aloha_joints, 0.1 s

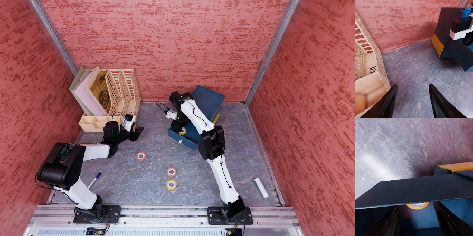R joints 26 140 139 -86 -1 -26, 429 -81 117, 6 4 -100, 80 -60 3, 61. L joints -10 97 39 35 21 8, 429 169 127, 79 -50 -36, -53 -85 1, 59. Camera -124 -67 881, 64 1 -77, 1 -100 0
[-0.172, 1.698, 0.681, 0.618, 0.368, 0.146, 0.67, 0.461, 2.437, 2.434, -1.496, -0.018, -0.455, 0.70]

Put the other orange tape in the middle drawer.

[-0.172, 1.698, 0.681, 0.618, 0.368, 0.146, 0.68, 0.469, 2.360, 2.413, -1.491, -0.003, -0.454, 0.69]
